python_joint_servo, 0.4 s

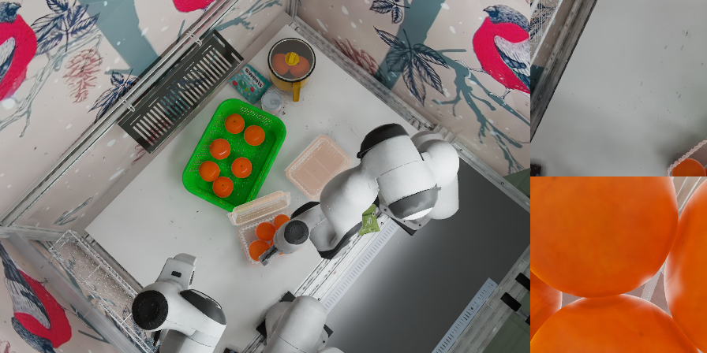R joints 50 21 12 -147 -16 175 129, 187 118 61, 2 14 -99, -13 -98 -14, 66. L joints 12 -46 4 -143 2 97 34, 299 396 452, 0 0 -100, 42 -91 1, 0. Camera 211 190 1523, 12 -14 -98, -74 -67 1
right.servo_j([0.879, 0.372, 0.204, -2.569, -0.274, 3.062, 2.256])
right.gripper.move(0.066)
left.servo_j([0.206, -0.799, 0.065, -2.491, 0.042, 1.698, 0.598])
left.gripper.move(0.000)

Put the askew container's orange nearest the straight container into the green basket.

right.servo_j([0.662, 0.124, 0.452, -2.612, -0.047, 2.841, 2.074])
right.gripper.move(0.062)
